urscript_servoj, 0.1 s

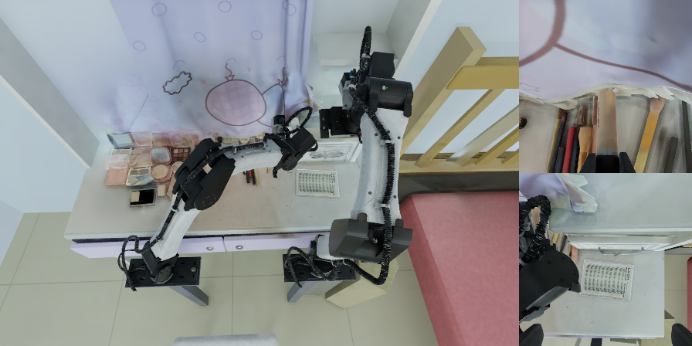R joints -12 77 98 -83 -6 -11, 278 -269 302, 48 1 -88, 2 -100 0, 94. L joints -54 129 98 -35 -51 -42, 402 -95 80, 78 25 -58, 12 -96 -25, 17. Camera -176 -39 835, 52 -3 -85, -3 -100 1
servoj([-0.2111, 1.3425, 1.7028, -1.4464, -0.1120, -0.2002]) # right
rq_move(0) # right
servoj([-0.9369, 2.2456, 1.7041, -0.6061, -0.8833, -0.7321]) # left
rq_move(208) # left

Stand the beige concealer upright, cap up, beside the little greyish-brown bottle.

servoj([-0.9402, 2.2086, 1.7066, -0.7405, -0.8619, -0.5146]) # left
rq_move(219) # left
